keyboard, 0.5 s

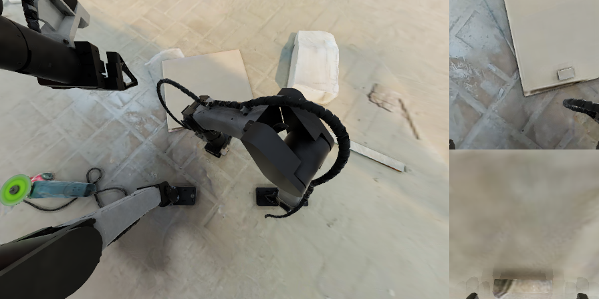R -6 531 130, 26 95 -17, 51 2 86, 64. L -257 240 220, 1 89 46, 100 0 -3, 93. Camera 550, 0 97 24, 100 0 0

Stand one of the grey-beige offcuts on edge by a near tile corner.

R> x1
